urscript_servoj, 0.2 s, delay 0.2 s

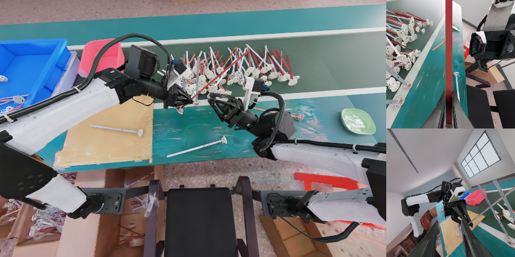R joints 38 103 43 79 -25 43, 324 -55 286, 41 86 31, 82 -19 -53, 38. L joints -32 115 97 -28 50 13, 366 21 217, -2 -88 -47, -91 -18 38, 10. Camera 95 1 610, 37 1 -93, 1 -100 -1
servoj([0.6599, 1.7991, 0.7580, 1.3835, -0.4356, 0.7476]) # right
rq_move(148) # right
servoj([-0.5627, 2.0031, 1.6889, -0.4848, 0.8728, 0.2219]) # left
rq_move(228) # left

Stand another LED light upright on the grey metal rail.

servoj([0.6316, 1.7962, 0.8255, 1.4010, -0.5878, 0.9098]) # right
servoj([-0.5531, 1.8888, 1.6134, -0.4001, 1.0605, 0.0378]) # left
rq_move(255) # left
